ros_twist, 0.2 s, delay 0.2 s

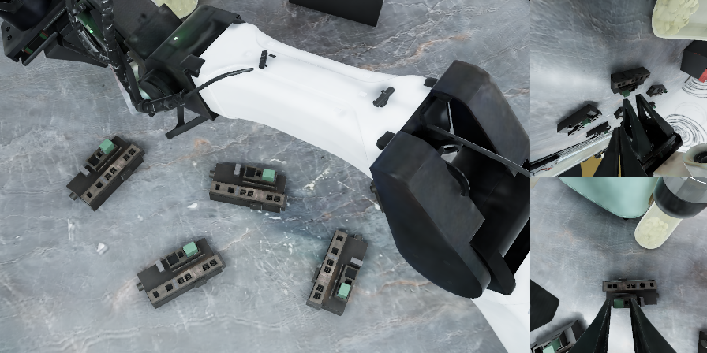R 391 120 62, 53 24 -82, 43 -90 1, 27. L 385 180 103, -10 -57 -82, 48 -75 46, 0. Camera -5 -1 701, 37 -1 -93, 0 -100 1

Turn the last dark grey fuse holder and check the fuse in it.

right_twist: {linear: {x: 0.000, y: 0.000, z: 0.000}, angular: {x: 0.00, y: 0.00, z: 0.00}}
right_gripper: {position: 0.027}
left_twist: {linear: {x: 0.002, y: 0.000, z: 0.000}, angular: {x: 0.00, y: 0.00, z: 0.00}}
left_gripper: {position: 0.000}
